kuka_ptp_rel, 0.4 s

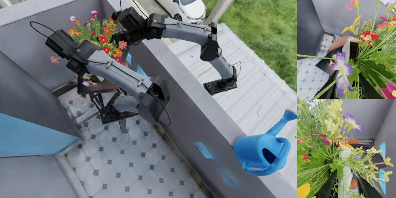R joints 63 144 141 -44 5 40, 301 265 163, 39 58 -72, 46 -80 -40, 43. L joints 41 55 51 -57 20 -4, 213 419 189, 58 5 -82, 54 -77 33, 43. Camera -199 342 769, 28 -23 -93, -30 -94 15

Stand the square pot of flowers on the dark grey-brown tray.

R: PTP_REL {A1 -3.34, A2 -9.85, A3 -3.98, A4 -5.64, A5 -2.86, A6 -1.05}
R: GRIP(44.2)
L: PTP_REL {A1 -0.72, A2 0.74, A3 16.18, A4 -8.28, A5 -0.63, A6 -1.37}
L: GRIP(43.9)
